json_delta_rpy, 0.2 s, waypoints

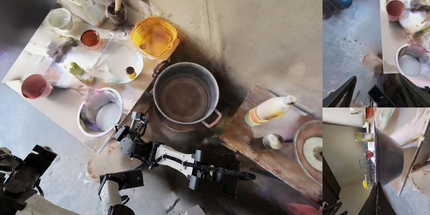R 249 190 136, 67 65 -35, -23 -27 -93, 3. L 152 426 279, 40 39 -83, 71 -70 1, 94. Camera 131 -33 826, 23 1 -97, -16 -99 -5

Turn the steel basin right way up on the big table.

{"right": {"position": {"x": 10.0, "y": 8.0, "z": 30.6}, "rotation": {"roll": 11.3, "pitch": -8.1, "yaw": -3.9}, "grip": 0.00}, "left": {"position": {"x": 0.0, "y": 0.0, "z": 0.3}, "rotation": {"roll": 0.1, "pitch": 0.0, "yaw": 0.0}}}
